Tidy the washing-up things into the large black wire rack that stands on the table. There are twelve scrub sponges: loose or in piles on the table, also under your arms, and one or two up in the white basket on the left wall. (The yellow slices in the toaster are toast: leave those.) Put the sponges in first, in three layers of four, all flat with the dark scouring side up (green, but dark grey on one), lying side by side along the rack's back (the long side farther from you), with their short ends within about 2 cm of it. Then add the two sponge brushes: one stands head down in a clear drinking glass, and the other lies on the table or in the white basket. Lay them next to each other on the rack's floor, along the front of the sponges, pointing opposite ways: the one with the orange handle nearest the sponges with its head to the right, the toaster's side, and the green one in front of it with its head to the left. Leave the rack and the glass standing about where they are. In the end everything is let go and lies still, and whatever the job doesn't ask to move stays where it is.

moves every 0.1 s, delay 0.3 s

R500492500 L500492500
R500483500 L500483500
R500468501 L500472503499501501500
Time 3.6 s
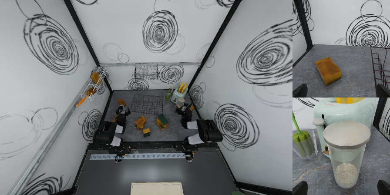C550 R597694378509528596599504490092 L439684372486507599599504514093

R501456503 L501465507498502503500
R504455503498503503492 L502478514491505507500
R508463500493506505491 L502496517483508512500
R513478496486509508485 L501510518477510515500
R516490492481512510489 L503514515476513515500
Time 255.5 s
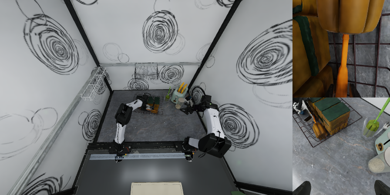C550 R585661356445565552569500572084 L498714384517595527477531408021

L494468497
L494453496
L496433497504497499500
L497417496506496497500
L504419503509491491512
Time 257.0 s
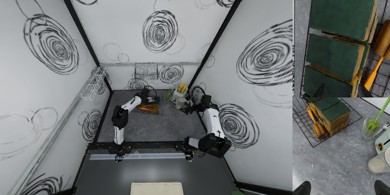C550 R585661356445565552569500572084 L509686392535581547513546412045

L535460520510491469500
L534462519509492468500
L534464518508492468500
L533468517507494468500
L533471515506495468500
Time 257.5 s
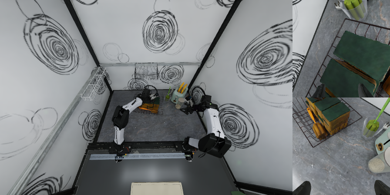C550 R585661356445565552569500572084 L519679398550565558535546418045

L531474513505496467500
L530474511505497467500
L529474508505499467500
L529473506505500467500
L528477504505501467500
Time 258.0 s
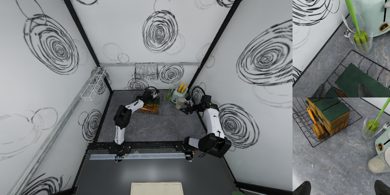C550 R585661356445565552569500572084 L531674403565541565556532424045

L528480502505502466500
L529492502504503468500
L528498503503504472500
L522496503504503477500
L520484507505502483500
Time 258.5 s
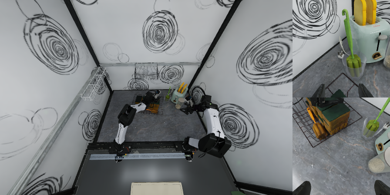C550 R585661356445565552569500572084 L540675404574519565563514424045

L519467511507501487500
L519458514508500489500
L517463512507500491500
L513477509505500494500
L511488508502499496500
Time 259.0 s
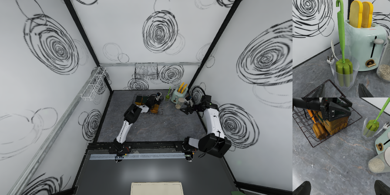C550 R585661356445565552569500572084 L549682406578508562562502422045

L509491508501499497500
L509489508501499497500
L509487508502498497500
L508488508502498498500
L506490506
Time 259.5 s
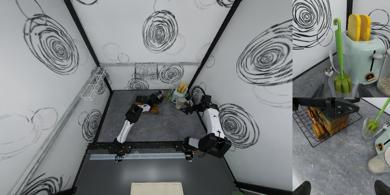C550 R585661356445565552569500572084 L554677409579502561561502421045

L503491505
L501491505
L501490505501498498500
L500491504501498498500
L500494502
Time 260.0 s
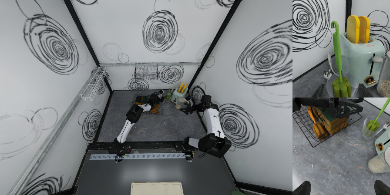C550 R585661356445565552569500572084 L556676410579502561561502421045

L500498501
hold
hold
hold
hold
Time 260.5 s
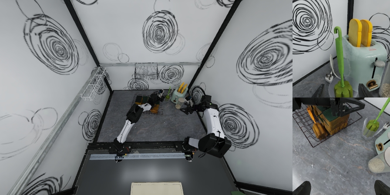C550 R585661356445565552569500572084 L556674411578500562562502422045

hold
L507501504499496498500
L514501509498491497500
L523503516497489496500
L527506521496489497500
L523507525496491499500
L516509527496494501500
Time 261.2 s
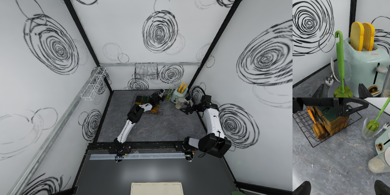C550 R585661356445565552569500572084 L561673413575497566566500425045

L510510523496496503500
L507511519496497503500
L504512515496498503500
L503512513496498503500
L501512509496499503500
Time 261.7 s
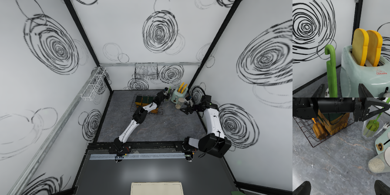C550 R585661356445565552569500572084 L571672420571495570570497429045

L500511507497499503500
L499509505497499503460
L498507505498499502460
L498506505499499501475
L498507505499500501495
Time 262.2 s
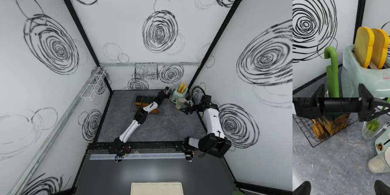C550 R585661356445565552569500572084 L573673422570497571571497430035

L498506504
L497506503
L497506503
L497506503
L496497502500500500496
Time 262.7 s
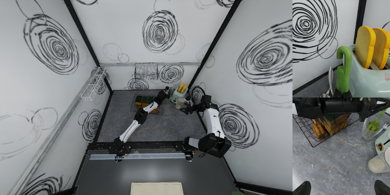C550 R585661356445565552569500572084 L573673423570497571571497430004

L494489500
L491474497502499498496
L489459494504499496496
L486436490506499494496
L483414487510500491496
L486418489510500491496
L488427492510500491496
L490435491508502497496
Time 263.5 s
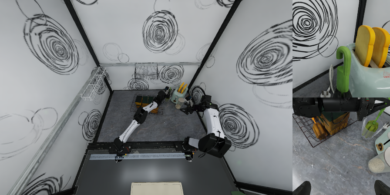C550 R585661356445565552569500572084 L571671421570499571571496430004

L492442490504504505496
L490445486502506513496
L488440481502508518496
L482443476502509521497
L479452473501510523497
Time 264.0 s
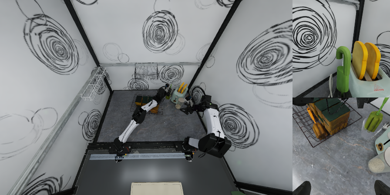C550 R585661356445565552569500572084 L570660420571498570570498429004

L474467469500511525497
L472479468498512527497
L468487464497513527497
L465488462497514527497
L461490458497514526497
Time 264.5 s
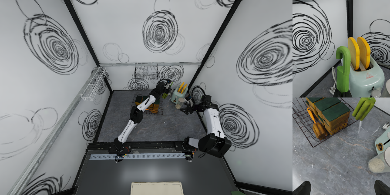C550 R585661356445565552569500572084 L565649413576522562560514421004

L459488456497515524497
L468484464499512517497
L468486464499512516497
L466490464498513516497
L469489467499512514497
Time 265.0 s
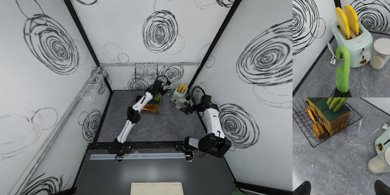C550 R585661356445565552569500572084 L555652403572549549544523413004

L465486466499512513497
L463485464499513514497
L467484465499512512497
L465491464497513513497
L463496463496514514497
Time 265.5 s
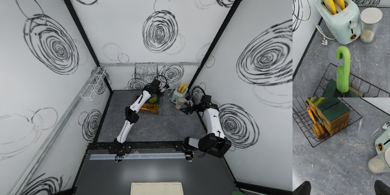C550 R585661356445565552569500572084 L543657393564568536527524407004

L466494467496513512497
L464497467496513513497
L463500467495514513497
L468501470496513512497
L466507472495513513497
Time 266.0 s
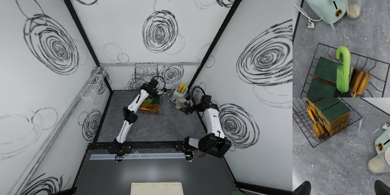C550 R585661356445565552569500572084 L533661385554580525513521403004

L465512474494513515497
L468510478495511513497
L468515484496511514497
L468523488495511515497
L469525490495511516497
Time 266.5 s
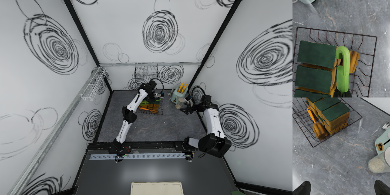C550 R585661356445565552569500572084 L524668377542590512497514401004

L477518491496509512497
L482521491495507510497
L486523491494505508497
L487523492494505507497
L489517495496504505497
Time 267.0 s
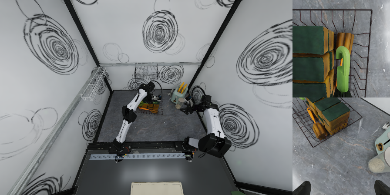C550 R585661356445565552569500572084 L515675375528596505485509402004

L491512497498503504497
L491511496498503504497
L492510496498503503497
L492509496498503503497
L493507496498503503497
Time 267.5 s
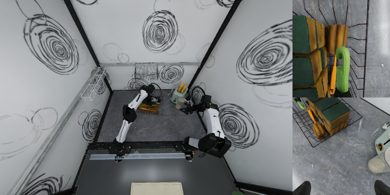C550 R585661356445565552569500572084 L512683374521598499482503402004

L493506496498502502497
L493504496498502502497
L494504495498502502497
L494501495
L494501495
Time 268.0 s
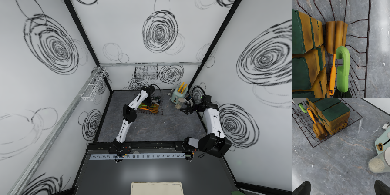C550 R585661356445565552569500572084 L512686374519598498481502402004

L494501495498502501497
L494500495498502501497
L495498496
L497497497
L498496496
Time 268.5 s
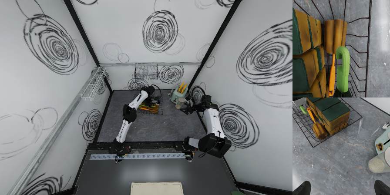C550 R585661356445565552569500572084 L511687374518598497480501402004

L498496496
L499496496
L499496497
L500496498
L500496499
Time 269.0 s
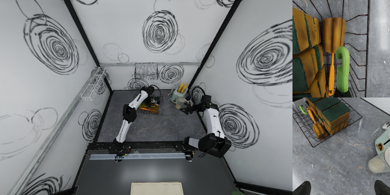C550 R585661356445565552569500572084 L511687374518598497479500402004

L501495499
L501495500
L501497500
L501498500
hold
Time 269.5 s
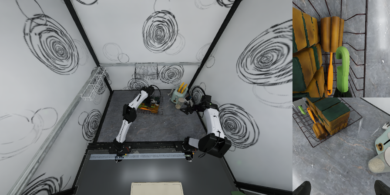C550 R585661356445565552569500572084 L510687373517598496479500402003

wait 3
L501507499498501502497
L500514498496502505497
L500525497494503507497
L500538497492504510497
L500555497491504511497
L499563499493503510497
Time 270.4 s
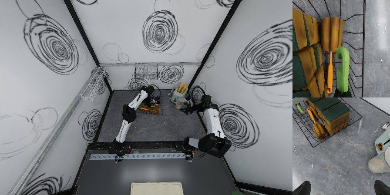C550 R585661356445565552569500572084 L510685373518598496479500402003

L499549500496503508497
L502544503499503505497
L505540506501503503497
L503542503500502503497
L503538502501502503497
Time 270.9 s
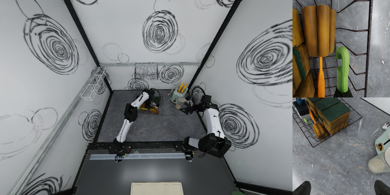C550 R585661356445565552569500572084 L508699372510599487478490403003

L504532502502502502497
L504527502502502502497
L504521502502502502497
L502518502502502502498
L501516501501502502498
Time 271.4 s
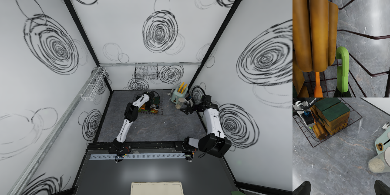C550 R585661356445565552569500572084 L509710371509599486478489403003

L501514500501502503498
L501510501501502503517
L501509500501502503517
L500508500501502503513
L500507500501502503500
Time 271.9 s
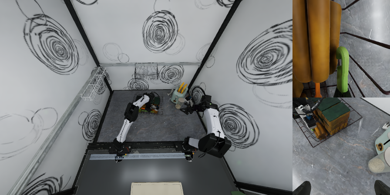C550 R585661356445565552569500572084 L509712372510599487478490403006

L500499500
L500490500
L499475501
L498464501
L494457500499500502500
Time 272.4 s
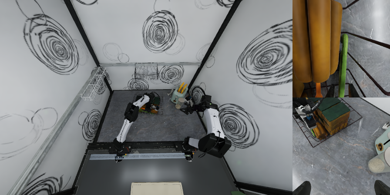C550 R585661356445565552569500572084 L509711372509599488477491403019

L489457498497499502500
L474464499495493499500
L459471503494487496500
L445477503492482493500
L445466506497479488500
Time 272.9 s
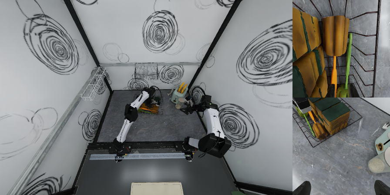C550 R585661356445565552569500572084 L511688377516599498478502403019

L452459504502479485500
L459459503505479483500
L465468501505480483500
L468476501504481484500
L476483503503485486500
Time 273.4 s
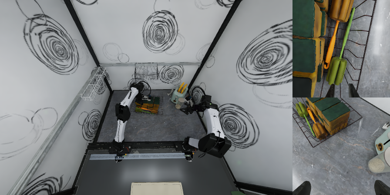C550 R585661356445565552569500572084 L489679378525597497501497400019

L477484501504485486500
L475484498505485486500
L477486496504486488500
L475482495506485487500
L475484493507485486500
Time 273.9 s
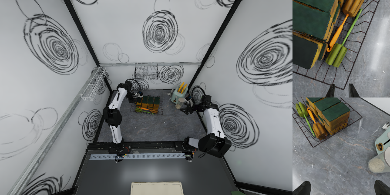C550 R585661356445565552569500572084 L473670375539592508523499403019

L479489493505487488500
L478488491507486487500
L478489490508485486500
L481493491507487488500
L482491491508487488500
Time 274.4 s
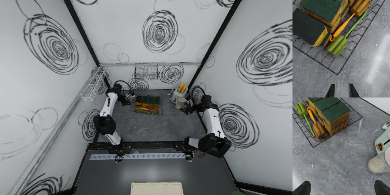C550 R585661356445565552569500572084 L461664369547585522542500409019

L486492493509489488500
L485496490508488489500
L490495496507492491500
L494495499507493492500
L495497500506494493500
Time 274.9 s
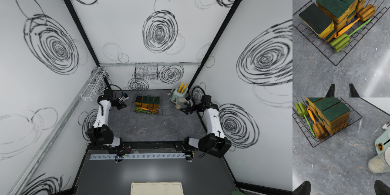C550 R585661356445565552569500572084 L451662361552577537558500419019

L494499498505494493500
L494497499505495494500
L495497500505495494500
L496498501505496495500
L496499500504496495500
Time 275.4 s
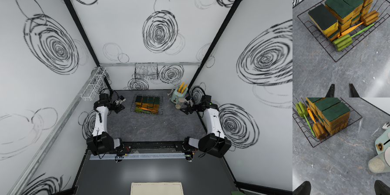C550 R585661356445565552569500572084 L448662356552572546566501425019

L495498500505496495500
L496498502504497496500
L498498504503498496500
L500498507502499497500
L500499507502499497500
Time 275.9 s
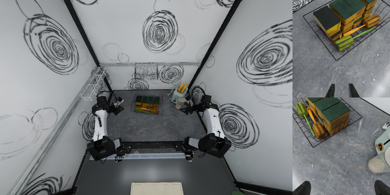C550 R585661356445565552569500572084 L446662354552568552570501428019

L500499506
L500499506
L499499505
L499500504
L499501502
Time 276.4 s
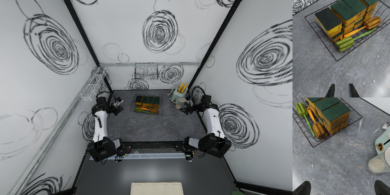C550 R585661356445565552569500572084 L446661354553566554571501429019

L500502501
L500502501
L499502500
L500502500
hold
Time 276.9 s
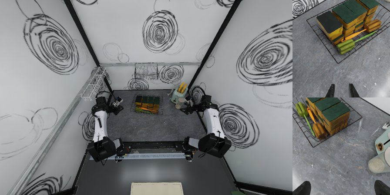C550 R585661356445565552569500572084 L446661355553564555571502429019

hold
hold
L500501500499501500540
L500501500499500500540
L500500499499500500540
L500498499500500501535
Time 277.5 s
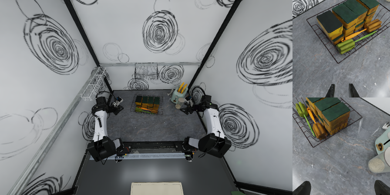C550 R585661356445565552569500572084 L445661355553565555571501430037

L500498499500500501525
L500498499500500501509
L500498499
L500498499
L500498500
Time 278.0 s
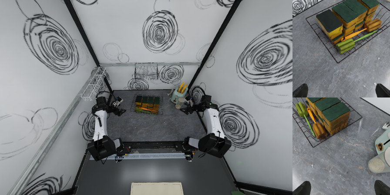C550 R585661356445565552569500572084 L445662355554565554571500430091

L500498500
L499498500
L499498501
L499498500
L500498500
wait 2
